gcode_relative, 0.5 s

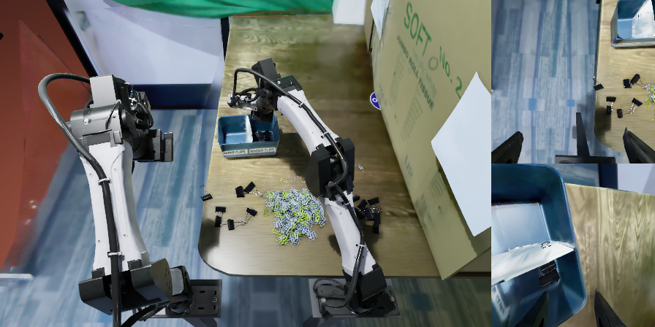R 557 20 153, 51 24 -83, 86 -13 49, 41. L 267 280 321, 48 3 -88, 3 -100 -2, 92. Camera -149 42 866, 57 2 -82, 0 -100 -2

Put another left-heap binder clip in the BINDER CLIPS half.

T1 G91 G1 X-110.2 Y100.7 Z-38.1 A7.8 B21.5 C-25.7 S53.6
